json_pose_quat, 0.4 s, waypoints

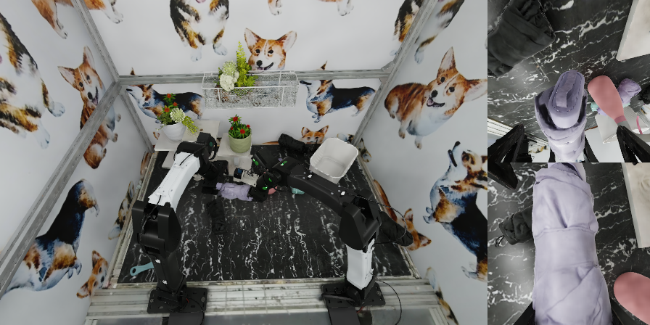R 338 39 160, 16 48 -87, 95 -31 0, 54. L 366 148 192, 12 -38 -92, 93 -28 24, 91. Camera -127 66 901, 65 0 -76, -3 -100 -2
{"right": {"position": [0.338, 0.039, 0.160], "rotation": [0.151, -0.780, -0.569, -0.211], "gripper": 0.054}, "left": {"position": [0.366, 0.148, 0.192], "rotation": [0.195, 0.798, 0.567, -0.063], "gripper": 0.091}}

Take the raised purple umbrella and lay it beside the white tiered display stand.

{"right": {"position": [0.345, 0.047, 0.181], "rotation": [0.157, -0.771, -0.567, -0.244], "gripper": 0.014}, "left": {"position": [0.370, 0.142, 0.183], "rotation": [0.202, 0.797, 0.567, -0.057]}}
